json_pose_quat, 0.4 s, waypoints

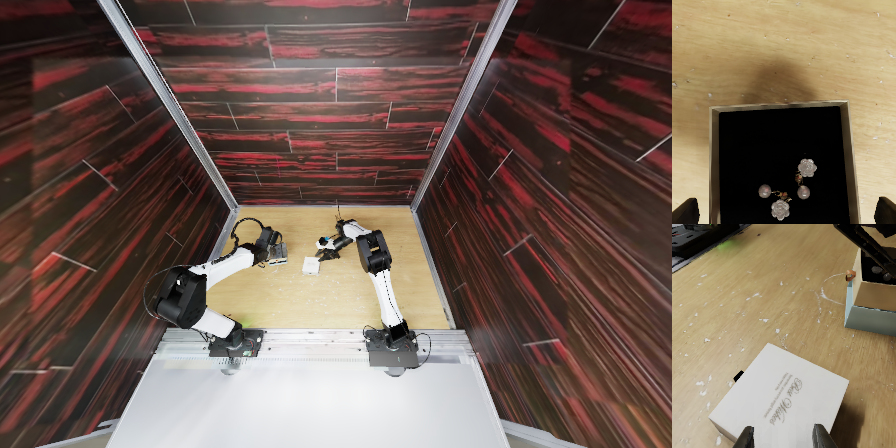R 340 -4 73, -40 83 -39, 90 44 -1, 33. L 361 211 93, 55 8 -83, 15 -99 0, 93. Camera -110 -93 893, 63 1 -78, 0 -100 -1
{"right": {"position": [0.340, -0.004, 0.073], "rotation": [0.469, -0.446, -0.705, -0.290], "gripper": 0.033}, "left": {"position": [0.361, 0.211, 0.093], "rotation": [0.020, -0.954, -0.073, -0.290], "gripper": 0.093}}

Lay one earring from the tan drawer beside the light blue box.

{"right": {"gripper": 0.032}, "left": {"position": [0.371, 0.206, 0.111], "rotation": [-0.022, -0.958, 0.076, -0.277], "gripper": 0.094}}
